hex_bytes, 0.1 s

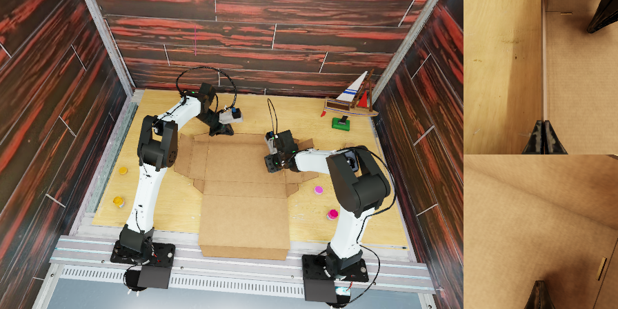R 169 866 536, -20 85 49, 93 0 38, 0. L 5 815 642, 69 73 -2, -4 1 -100, 4. Camera 883, 1 84 55, 100 -1 0

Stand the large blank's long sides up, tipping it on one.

800800800800800800FFF8048017FE800800800FFF
